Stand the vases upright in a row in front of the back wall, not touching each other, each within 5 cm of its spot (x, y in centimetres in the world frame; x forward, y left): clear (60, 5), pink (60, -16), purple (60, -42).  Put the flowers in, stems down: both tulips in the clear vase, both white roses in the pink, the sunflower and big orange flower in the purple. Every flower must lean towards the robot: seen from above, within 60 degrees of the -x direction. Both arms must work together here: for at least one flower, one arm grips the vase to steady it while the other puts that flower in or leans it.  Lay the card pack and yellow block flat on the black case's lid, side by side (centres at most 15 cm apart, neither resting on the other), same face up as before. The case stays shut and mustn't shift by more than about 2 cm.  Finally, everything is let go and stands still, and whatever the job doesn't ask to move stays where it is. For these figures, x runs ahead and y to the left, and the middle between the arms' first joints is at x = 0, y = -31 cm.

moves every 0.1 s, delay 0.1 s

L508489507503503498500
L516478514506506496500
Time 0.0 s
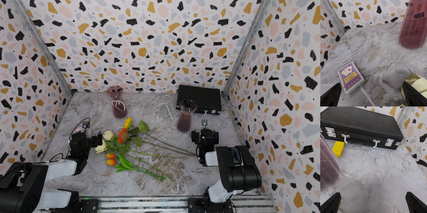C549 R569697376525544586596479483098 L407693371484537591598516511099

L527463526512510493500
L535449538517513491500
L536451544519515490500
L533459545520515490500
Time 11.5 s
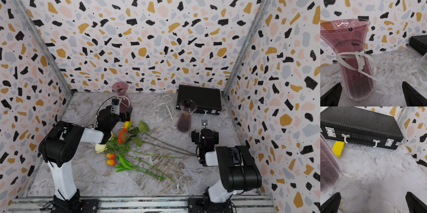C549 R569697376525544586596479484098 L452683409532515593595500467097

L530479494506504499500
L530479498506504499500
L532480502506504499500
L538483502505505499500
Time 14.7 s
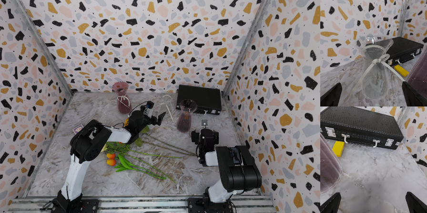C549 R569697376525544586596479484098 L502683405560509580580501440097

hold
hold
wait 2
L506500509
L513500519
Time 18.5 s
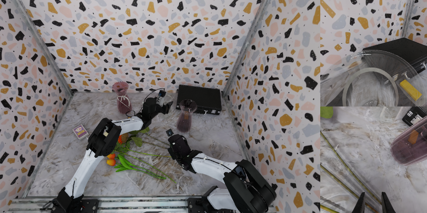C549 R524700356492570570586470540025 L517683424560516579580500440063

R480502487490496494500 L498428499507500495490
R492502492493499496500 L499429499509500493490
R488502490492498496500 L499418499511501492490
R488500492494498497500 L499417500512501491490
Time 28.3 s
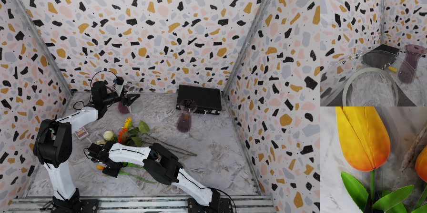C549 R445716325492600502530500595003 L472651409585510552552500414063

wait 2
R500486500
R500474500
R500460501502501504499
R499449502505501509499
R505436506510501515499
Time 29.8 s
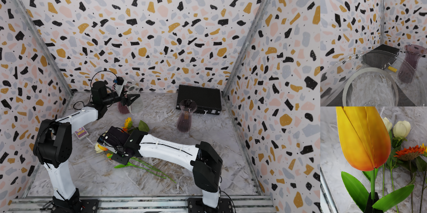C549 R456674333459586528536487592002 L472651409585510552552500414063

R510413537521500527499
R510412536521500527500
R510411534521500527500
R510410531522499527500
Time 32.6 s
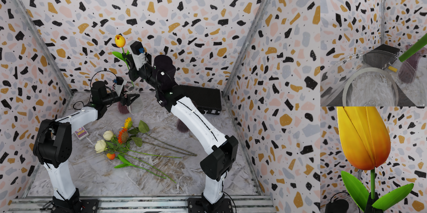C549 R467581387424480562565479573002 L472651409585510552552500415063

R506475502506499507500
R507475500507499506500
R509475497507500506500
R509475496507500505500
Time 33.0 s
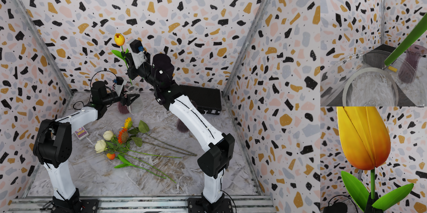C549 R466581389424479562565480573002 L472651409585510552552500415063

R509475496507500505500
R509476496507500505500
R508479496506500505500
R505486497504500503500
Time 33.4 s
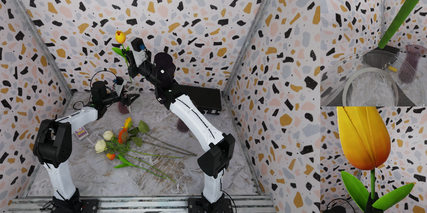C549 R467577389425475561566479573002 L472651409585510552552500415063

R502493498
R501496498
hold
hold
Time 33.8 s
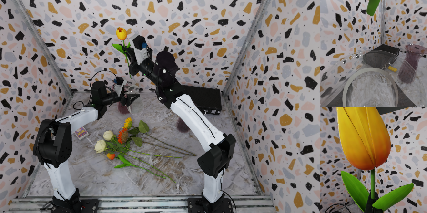C549 R468574388425471560566479572002 L472651409585510552552500415063

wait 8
R500516502
R500530503
R499542505
R500538503
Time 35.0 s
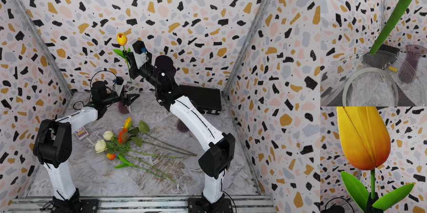C549 R467583390425476561565480573002 L472651409585510552552500415063

R503518498505500504500
R505510495508499506500
R506508494509499507500
R506507495508499506500
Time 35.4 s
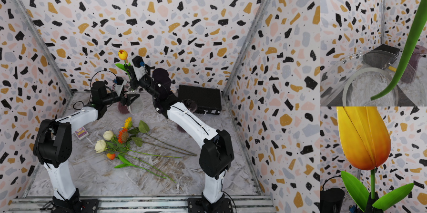C549 R466599393424479562565481573002 L472651409585510552552500415063

R504513496507500505500
R502516497507500505500
R501518499506500504500
R499525502504499503500
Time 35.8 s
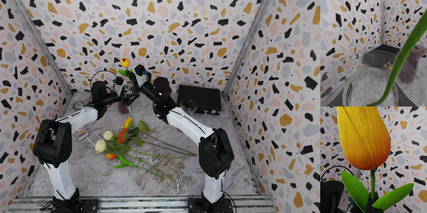C549 R466607393425476561565480573002 L472651409585510552552500415063

R498527504504500503500
R498531505503500502500
R497532506
R498525504
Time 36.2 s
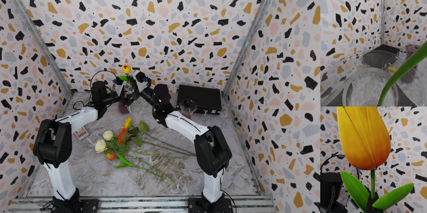C549 R466615394425473560566479572002 L472651409585510552552500415063

R499519503
R500513502
R500513502
R500514502
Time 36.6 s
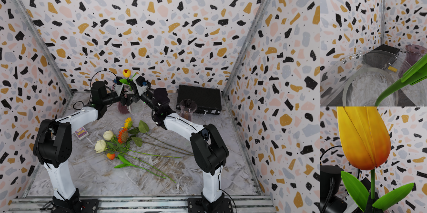C549 R466619395425472560566479572002 L472651409585510552552500415063

R499517502
R499519503
R499520503
R499519503
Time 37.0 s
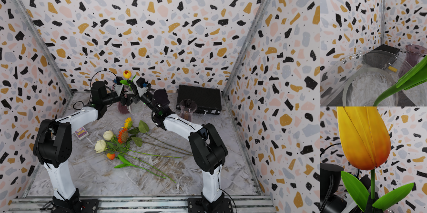C549 R466621395425471560566479572002 L472651409585510552552500415063

R499516502
R499513502
R500510501499500500528
R499510501499500500528
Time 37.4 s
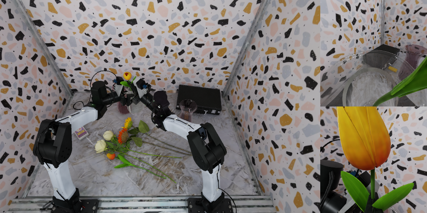C549 R465623396425471560566479572006 L472651409585510552552500415063

R499511501499500500518
R499511501
R499510501
R499508501
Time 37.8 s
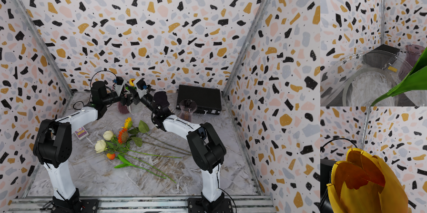C549 R465624396425471560566479572028 L472651409585510552552500415063

R499503500
hold
hold
hold
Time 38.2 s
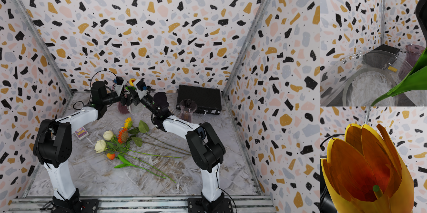C549 R465626396425471560566479572028 L472651409585510552552500415063

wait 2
R512500491
R523500481
R523497482
R529478476504500502500
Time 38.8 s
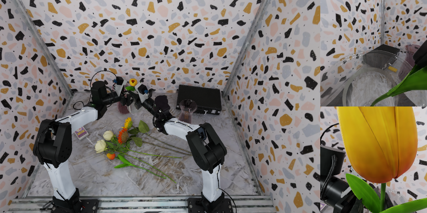C549 R468633394425477562566481573028 L472651409585510552552500415063

R532468471507499504500
R533473469506499503500
R529480470501498497500
R522488470496498490500
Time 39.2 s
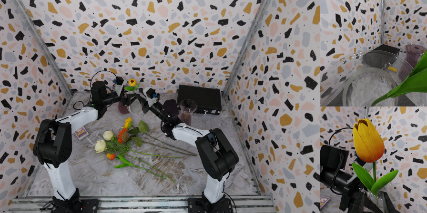C549 R477631388425476562566480573028 L472651409585510552552500415063

R512504468491497483500
R504519468487497479500
R496538470484498476500
R491551472482498474500
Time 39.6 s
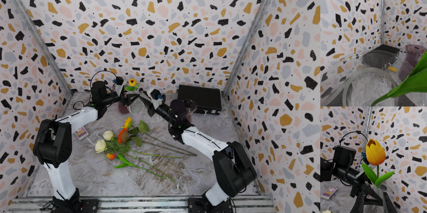C549 R482628379422488561562478575028 L472651409585510552552500415063

R490545477485498479500
R492542478486500480500
R494539478487501480500
R496527480491501483500
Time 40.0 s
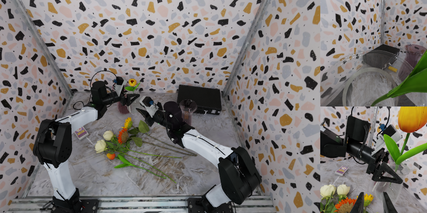C549 R478643372420514558555479581028 L472651409585510552552500415063

R495524478491500483506
R495523479491500482506
R495512482494500486500
R494514481493500484500
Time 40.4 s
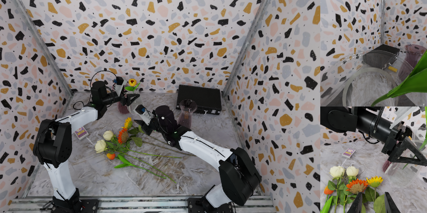C549 R475655366424535554551481584034 L472651409585510552552500415063

R494521480491500482500
R495516484493500485500
R494524482491500483500
R495530480489500480500
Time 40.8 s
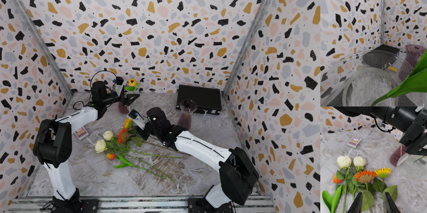C549 R472660360429550549547482586034 L472651409585510552552500415063

R495521484492500484500
R495523480490500483500
R497526478489500482500
R497519482491500485500
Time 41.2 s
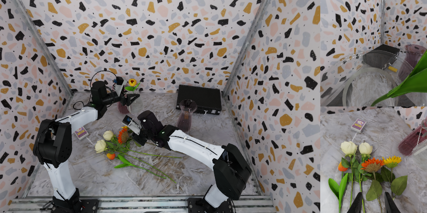C549 R469669355438566543543483589034 L472651409585510552552500415063

R496523478490500484500
R497526476488501482500
R496520480490501485500
R496524477489500484500
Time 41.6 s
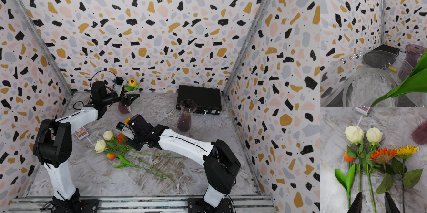C549 R466678349448579534540487591034 L472651409585510552552500415063

R498527475489500482500
R497522478490500484500
R497526476489500483500
R499528476488500482500
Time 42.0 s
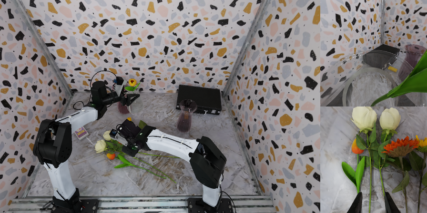C549 R462687343460588524538491592034 L472651409585510552552500415063

R499524480490500484500
R501524480490500484500
R504521482491500485500
R503517485492500486500
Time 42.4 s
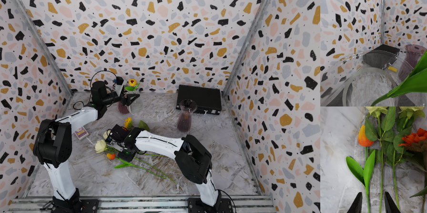C549 R460696338473595515537496593034 L472651409585510552552500415063

R503515486493499487500
R505510487494499490500
R506507489495499491500
R507505491495499492500
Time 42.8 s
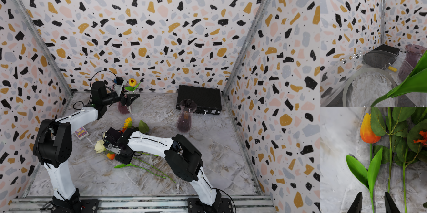C549 R459702336482598509537498593034 L472651409585510552552500415063

R505505493496499493500
R505506492496499493500
R505507492496499493500
R504506492495498493500
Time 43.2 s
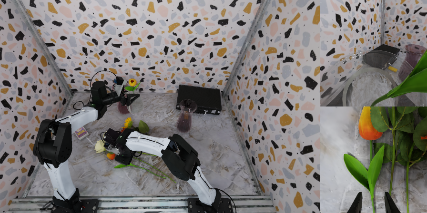C549 R459705336486599507537498593034 L472651409585510552552500415063

R504503492496498494500
R505500492497498495500
R505497491497498496500
R504497492498498497500
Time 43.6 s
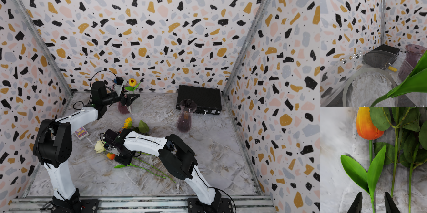C549 R459707336489599505537499593034 L472651409585510552552500415063

R504497492498498497500
R504496492498498497500
R503496493498498498500
R502497495
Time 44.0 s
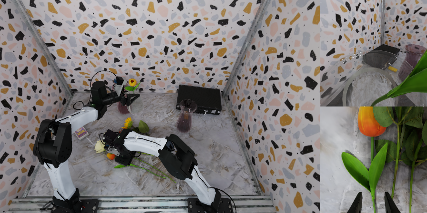C549 R460706335491599505536499593034 L472651409585510552552500415063

R502499497
hold
hold
hold
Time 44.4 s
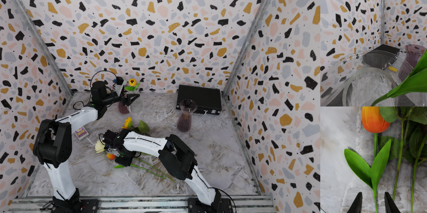C549 R461706334492600503536500593034 L472651409585510552552500415063

hold
R497508501
R495518502
R495525502
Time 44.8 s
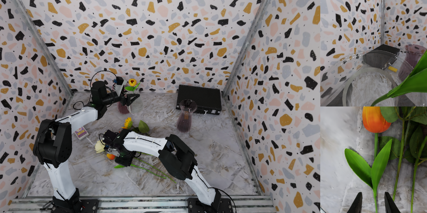C549 R460706334492600503535500593034 L472651409585510552552500415063

R497531501
R500533500
R500532500
R499523500
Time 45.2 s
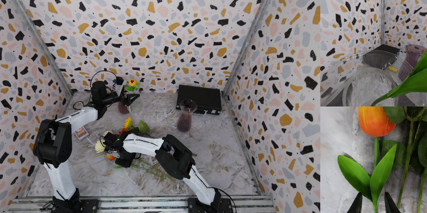C549 R460713334492600503535500594034 L472651409585510552552500415063

R499516500
R499511500
R500509499
R501510499499500499467
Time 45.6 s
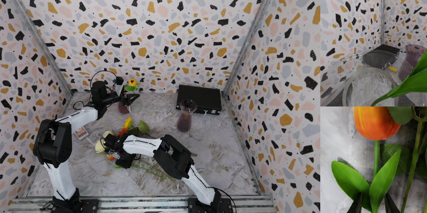C549 R459715334491599504535500594034 L472651409585510552552500415063

R502509498499500498467
R502507499499500498486
R503506499
R503506499
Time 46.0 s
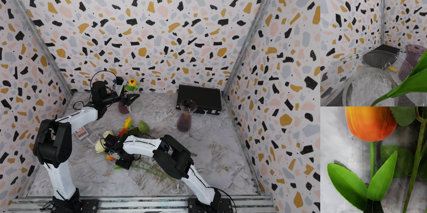C549 R459716334490599504535500594002 L472651409585510552552500415063

R502505499
R503489499
R503474499
R503458499502501502499
R502445501505501506499
R505428508511501513499
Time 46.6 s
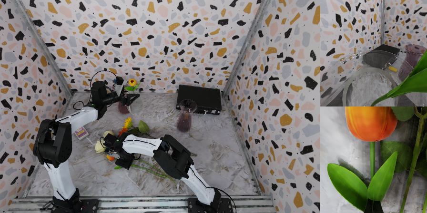C549 R460714334493600502535500594002 L472651409585510552552500415063

R507412514515502519499
R505426514514502517499
R504427522516502519499
R509431530518503519499
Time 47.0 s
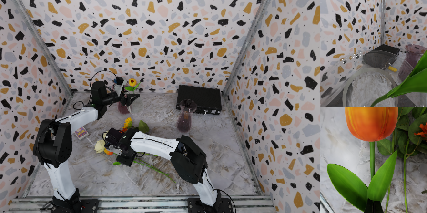C549 R461696333479597510535497594002 L472651409585510552552500415063

R518427536520503520499
R512435531517503517499
R508428532519502520499
R508429531520502521499
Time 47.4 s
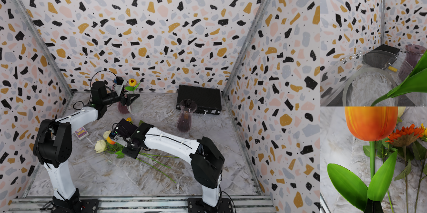C549 R466682340467592522538491592002 L472651409585510552552500415063

R514424534521503522499
R511434528518503519499
R508429528519502521499
R509429527520502521499
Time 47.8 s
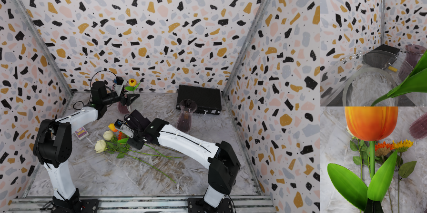C549 R470666348453580536541484590002 L472651409585510552552500415063

R513424529521502523499
R510432524518502520499
R508427521519501522499
R508425520520500523499
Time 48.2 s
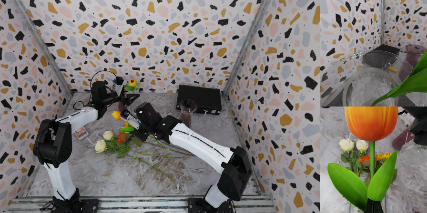C549 R473655355445569546546479586002 L472651409585510552552500415063

R512419522521501526499
R511429517518501522499
R510423515520500523499
R511420514521500523499
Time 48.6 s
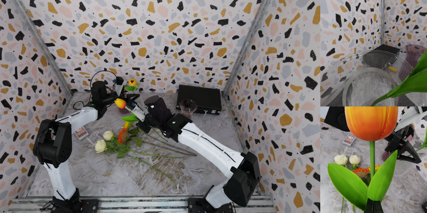C549 R476643360436554554550476583002 L472651409585510552552500415063

R517413518524501525499
R515424513520501521499
R516420511522500522499
R517416511523500523499
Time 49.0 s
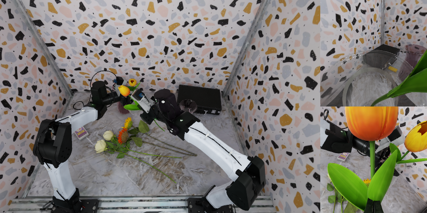C549 R478630366429536561555473579002 L472651409585510552552500415063

R516426508520501520499
R520419508521501521499
R520410508523500523499
R519418505520500521499
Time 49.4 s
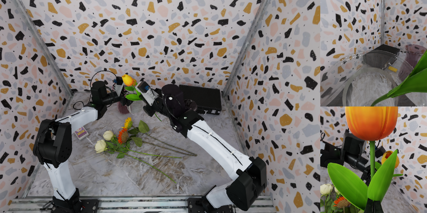C549 R481619372426520564558471576002 L472651409585510552552500415063

R515429500517501517499
R514425501518500519499
R516414510519500522499
R516420509517500520499
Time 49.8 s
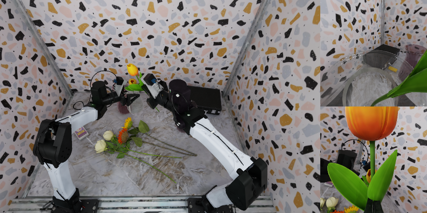C549 R483608376425505566562470573002 L472651409585510552552500415063

R516413512519500522499
R504415512516497525499
R503426508514498521499
R498427511512497523499
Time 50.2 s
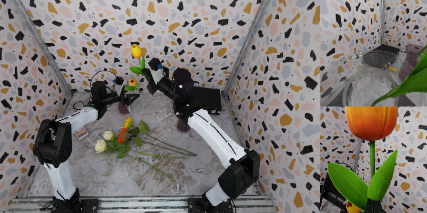C549 R483592384425486565566473570002 L472651409585510552552500415063

R498440503509497519499
R497443500508497518499
R500455494506497514499
R502459490505498512499
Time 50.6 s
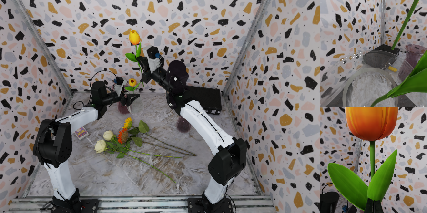C549 R479585390426475562567479571002 L472651409585510552552500415063

R502460489505498511499
R502462489505498510499
R502463490505498510499
R502465491505499510499
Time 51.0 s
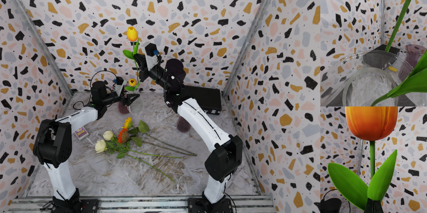C549 R476583391425473560566483573002 L472651409585510552552500415063

R504466490505499509499
R507466489506500508499
R510466488506501508499
R511465488506501508499
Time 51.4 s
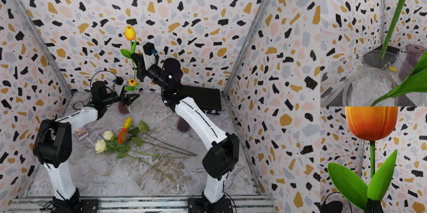C549 R474583392424472559565485575002 L472651409585510552552500415063

R511466488506501508499
R511466488506501507499
R511469489506501506499
R509477491505501505499
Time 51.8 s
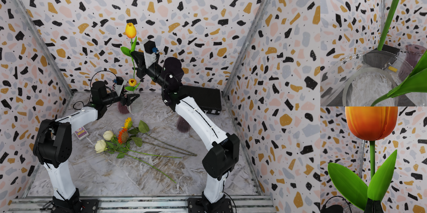C549 R474579391425469559565485575002 L472651409585510552552500415063

R507486494503501503499
R506491495
R505494496
R504495496
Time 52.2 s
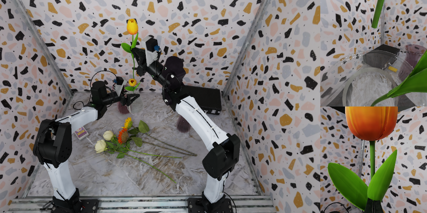C549 R476575390427464558566485574002 L472651409585510552552500415063

R503498498
R501502501
R499505503
R498505503
